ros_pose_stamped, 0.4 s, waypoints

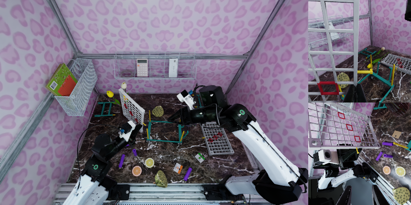R 221 -12 399, 13 86 -49, 34 -50 -80, 28. L 234 135 320, 71 -70 -4, -70 -70 -16, 4. Camera -81 59 886, 63 1 -77, 0 -100 -1
right_pose: {position: {x: 0.2205, y: -0.0122, z: 0.3988}, orientation: {x: -0.856, y: -0.116, z: -0.141, w: 0.484}}
right_gripper: {position: 0.0277}
left_pose: {position: {x: 0.2343, y: 0.1351, z: 0.3202}, orientation: {x: 0.640, y: -0.329, z: 0.662, w: 0.211}}
left_gripper: {position: 0.0035}

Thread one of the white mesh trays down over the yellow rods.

right_pose: {position: {x: 0.2199, y: -0.0124, z: 0.3984}, orientation: {x: -0.855, y: -0.117, z: -0.140, w: 0.485}}
right_gripper: {position: 0.0276}
left_pose: {position: {x: 0.2034, y: 0.0965, z: 0.3828}, orientation: {x: 0.498, y: -0.326, z: 0.740, w: 0.314}}
left_gripper: {position: 0.0000}
